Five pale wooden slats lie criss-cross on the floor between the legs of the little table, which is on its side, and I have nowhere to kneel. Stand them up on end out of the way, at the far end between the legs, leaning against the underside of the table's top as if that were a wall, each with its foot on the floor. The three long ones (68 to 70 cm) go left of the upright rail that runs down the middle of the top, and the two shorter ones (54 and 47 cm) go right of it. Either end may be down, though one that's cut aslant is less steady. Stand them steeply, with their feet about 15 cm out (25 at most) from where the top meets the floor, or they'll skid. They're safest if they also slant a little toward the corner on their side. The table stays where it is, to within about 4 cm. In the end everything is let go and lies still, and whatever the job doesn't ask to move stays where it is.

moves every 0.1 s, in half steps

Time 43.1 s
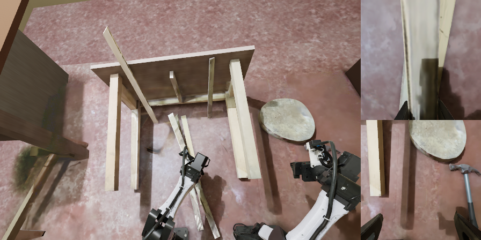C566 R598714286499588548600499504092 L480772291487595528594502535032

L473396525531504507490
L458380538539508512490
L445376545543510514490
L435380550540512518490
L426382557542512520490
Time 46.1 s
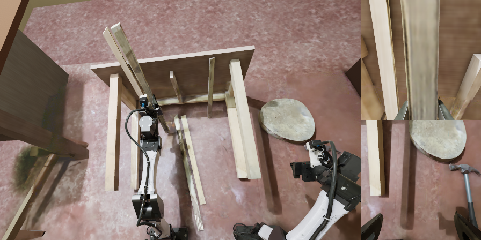C566 R598714286499588548600499504092 L437700370489497599599494511032

L481522566510510505490
L484528555506508505490
L487526547504508504490
L490522539504508504490
L490524535504508504490
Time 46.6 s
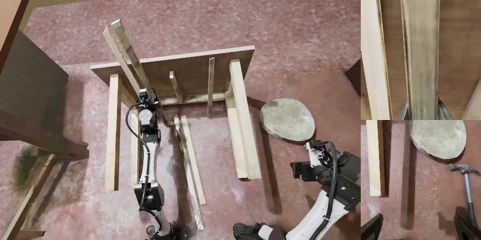C566 R598714286499588548600499504092 L435702379490493599599494510032

L489526531502508504490
L489526527502506504490
L489528525500506504490
L489530525500506504490
L489532525498506504490
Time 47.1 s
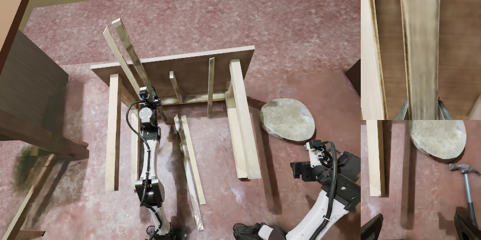C566 R598714286499588548600499504092 L435703383491492599599495509032

L490532521498506504490
L490530515498506504490
L491528511498506504490
L491526511498506504490
L491526511498506504490
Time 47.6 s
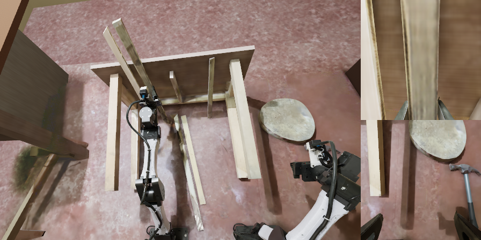C566 R598714286499588548600499504092 L435704384491492599599495509032

L491526511498506504490
L493522509498504504490
L497516508
L497516506
L498516504
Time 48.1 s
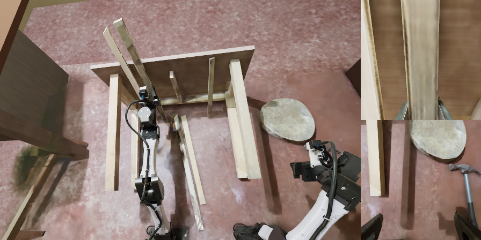C566 R598714286499588548600499504092 L434705385494491599600495506032

L496516504
L494516503
L494516503
L496514504
L496514502
L496514502
L496514502
L496514502
L496514502
L498514502
L496512502
L498512502
L498512502
L498512502
L498512502
L498512502498500502524
L498512502498500502524
L498510502498500500520
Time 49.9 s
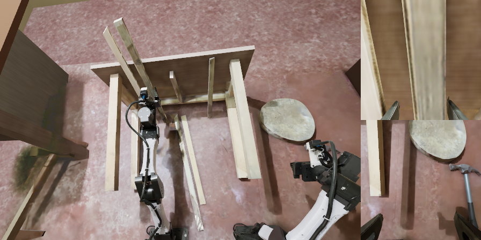C566 R598714286499588548600499504092 L432712386493496600600500507055

L511476495505502492500
L519444488511504491500
L517442488511504491500
L515446467507502493500
L515450447501502494500
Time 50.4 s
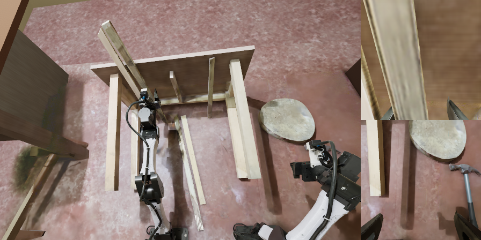C566 R598714286499588548600499504092 L431714385493498600600498507055

L522462424490502495500
L527474414484502496500
L528486422486502497500
L536500427482500496500
L539520430476500496500
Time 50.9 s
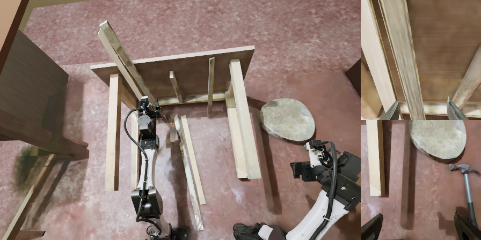C566 R598714286499588548600499504092 L435714369493513599600498507055

L544526428474498497500
L531508449486498499500
L531506451488496499500
L532522445482496498500
L541536434474496497500
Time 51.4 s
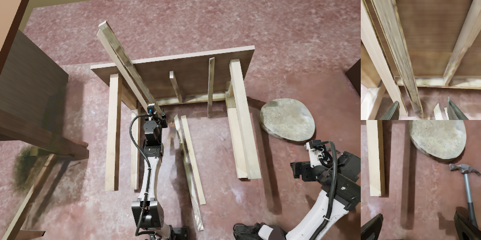C566 R598714286499588548600499504092 L442722358493531595600498508055

L531514455486496497500
L531510455486496497500
L533524449480494496500
L543536438474494497500
L546536440476494496500
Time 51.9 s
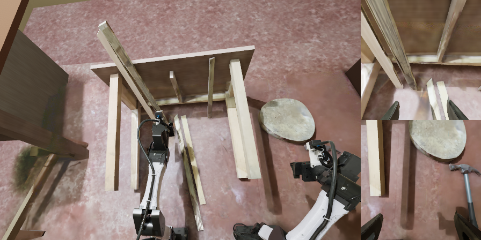C566 R598714286499588548600499504092 L450730347493548588600499509055

L544536440476494496500
L542538440476492496500
L526520458486492497500
L526520460486492497496
L529530453482492496500
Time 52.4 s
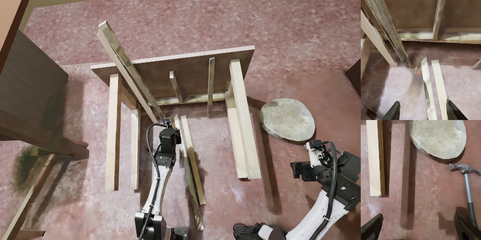C566 R598714286499588548600499504092 L458739337491562578599500511052

L542540444476494496500
L546544442474494495500
L544542444474492495500
L544544446476490496500
L543548450476490496500
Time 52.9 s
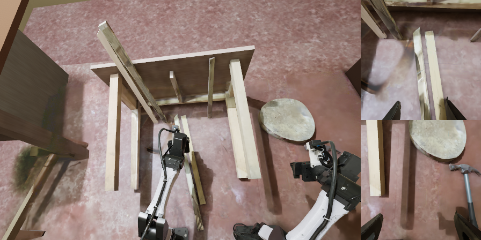C566 R598714286499588548600499504092 L466748326492576564599501512051

L541554452474490495500
L541564450470490495500
L543572454468490495495
L545576456470490495495
L546572459471492493500
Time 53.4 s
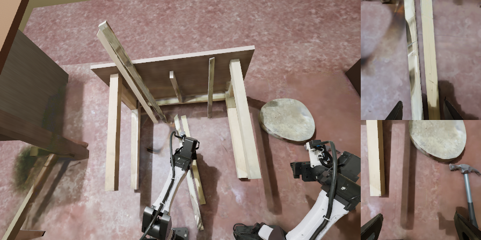C566 R598714286499588548600499504092 L475761314491589545599502516047

L535550471481494494500
L530552477481494492500
L529554477481494494500
L529560475479496494500
L529556477481498494500
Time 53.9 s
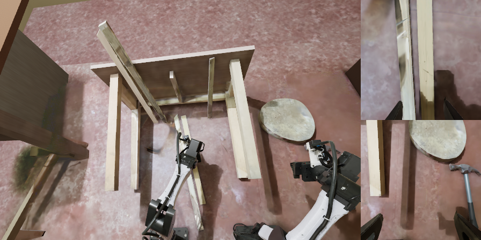C566 R598714286499588548600499504092 L479769310492593535598502519047

L524544478482498494500
L518542480484498496500
L516540486486500497500
L513538487488500497500
L511536487488500497500
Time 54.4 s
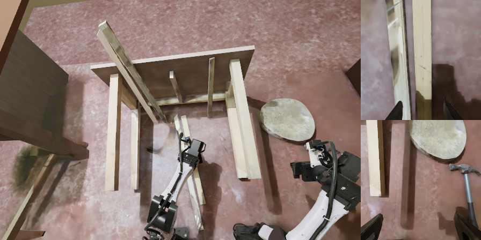C566 R598714286499588548600499504092 L481774308493595529598501520047

L511538487488500499500
L509540489488500499500
L509536489490500499500
L509528491492500497500
L509522491494500497500
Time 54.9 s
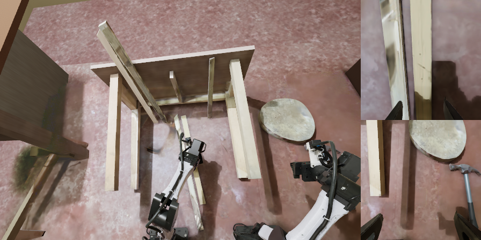C566 R598714286499588548600499504092 L481776308494596526598501520047

L507522491494500499500
L507522493494500499500
L507520493494500499500
L507518493
L507512495
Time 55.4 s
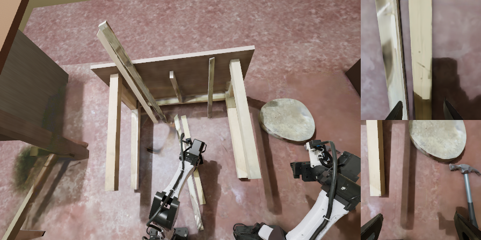C566 R598714286499588548600499504092 L482778307494597524598501520047

L504506498
hold
hold
hold
L500516502
L500528502
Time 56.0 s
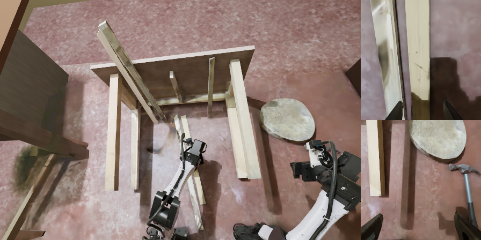C566 R598714286499588548600499504092 L482780307494597524598501520047

L498534498
L496530498
L498522500
L498518500
L498518498
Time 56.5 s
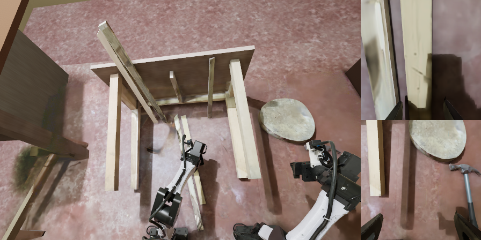C566 R598714286499588548600499504092 L482786307494597524598501520047

L498518498
L498518500
L498514500
L498508500
hold
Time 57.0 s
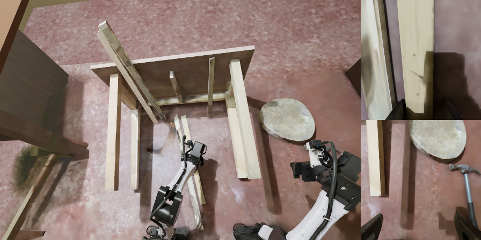C566 R598714286499588548600499504092 L482788307494597524598501520047

hold
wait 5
L498504500500500500460
L498504500500500500460
L496504498498498502468
L496504498498500502468
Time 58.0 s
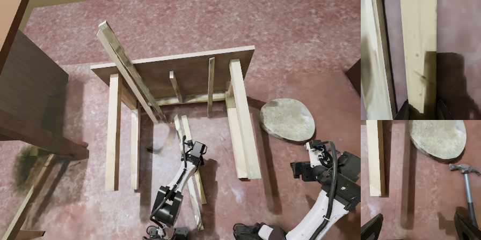C566 R598714286499588548600499504092 L483788307495597524598501520032

L496502498500500500468
L496492498
L496484498
L496462498
L498440500504500500490
L500428504508500501490
L505416515514500497490
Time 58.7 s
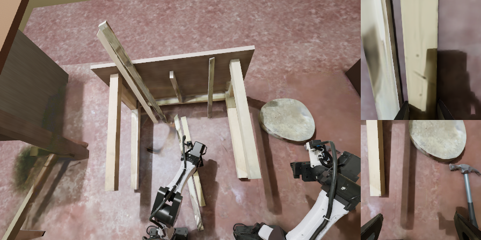C566 R598714286499588548600499504092 L481787305493598520598503520032

L508422521516500498490
L509428527519500496490
L509436527519500496490
L508442525518500498490
L508442523516500498490
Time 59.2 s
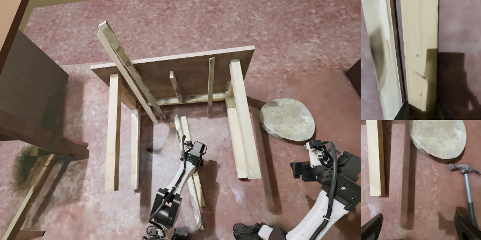C566 R598714286499588548600499504092 L481784304493598520598503519032

L506442521516500498490
L506448521516498498490
L503468514510498499490
L499490506
L498504500
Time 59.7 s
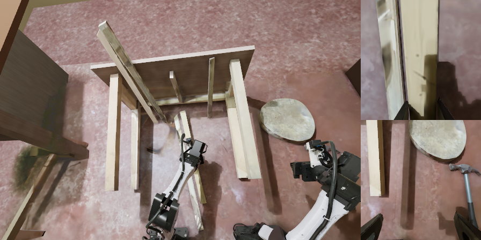C566 R598714286499588548600499504092 L482777308494596528598500520032

L498506498
L498506498
L498506498
L500506498
L500506498
L500506498
L500506498
L500506498
L500506498
L500506498
L498506498
L500506498
L500506498
L500506498
L500504498
L500484500504502502490
L502464504512502503490
L509436515526504505490
L514408524538504506490
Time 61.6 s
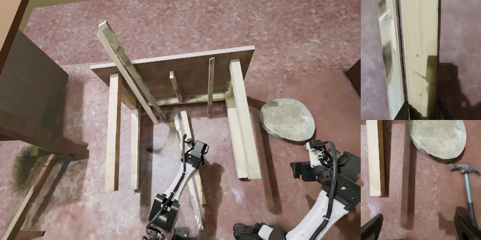C566 R598714286499588548600499504092 L483775307492595531598503519032

L516386538550506507490
L517380546554506507490
L513388552553506509490
L512392556555506512490
L510390561555506512490
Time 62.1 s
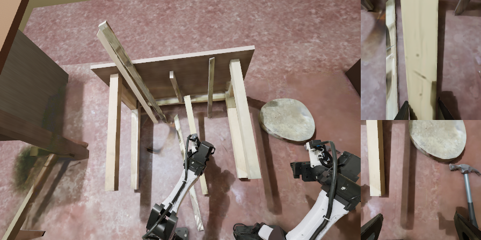C566 R598714286499588548600499504092 L489760316491582556599500515032

L506388559555506514490
L501390564553506513490
L501390568553506515490
L499396572553506515490
L498402578553506515490
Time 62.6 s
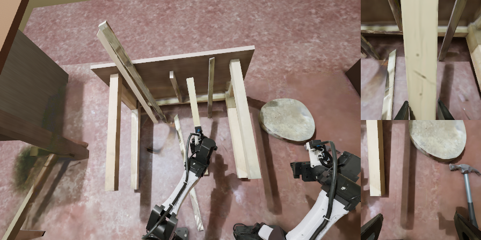C566 R598714286499588548600499504092 L494741332492553585599498511032

L494420578547504517490
L492446578538504520490
L485466565526502519490
L483462569527500515490
L486450579533502511490
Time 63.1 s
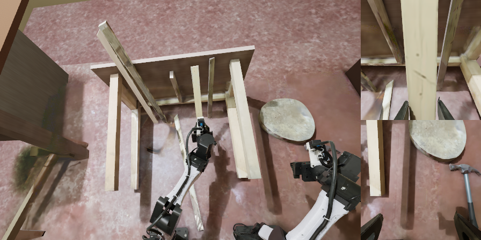C566 R598714286499588548600499504092 L496733346493529595600501507032

L488450575533502509490
L486462575531502513490
L492466582531504511490
L496466580529506511490
L493476584527506511490
